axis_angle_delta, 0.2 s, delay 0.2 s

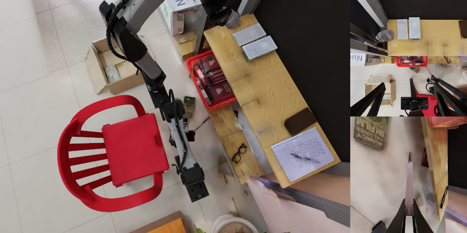R 121 -44 188, 65 4 -76, 73 -31 61, 13. L 279 277 766, 47 -1 -88, 0 -100 1, 93. Camera -26 -98 1232, 8 19 -98, 93 -37 0

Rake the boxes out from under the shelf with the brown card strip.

right position: 5.4 -0.9 -2.6; rotation: 0.56 -0.56 -0.61 25.6; gripper: 0.0
left position: 0.0 0.0 0.0
